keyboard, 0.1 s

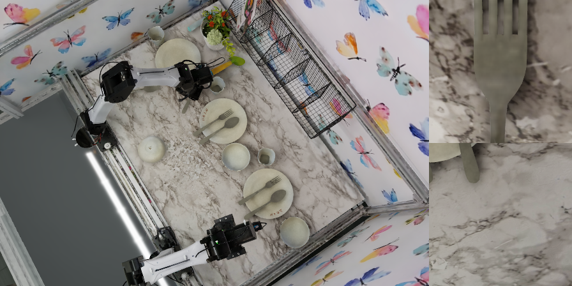R 64 1255 -27, 23 97 9, 34 0 -94, 89. L -98 1422 563, 5 99 14, 90 1 -44, 32. Camera 1445, 0 97 23, 100 0 0

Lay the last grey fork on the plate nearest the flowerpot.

L> f1 x1
